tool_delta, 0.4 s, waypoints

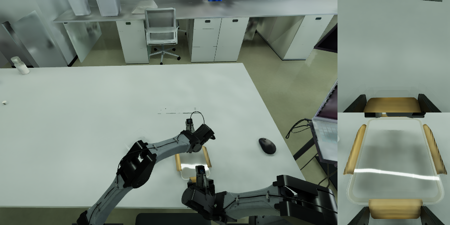R 109 773 305, -8 57 82, 99 -1 10, 64. L 86 770 531, -6 72 69, 100 0 9, 64. Camera 817, -2 72 69, 100 3 0

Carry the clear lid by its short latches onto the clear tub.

R556477475508497495496 L550460465506497493496
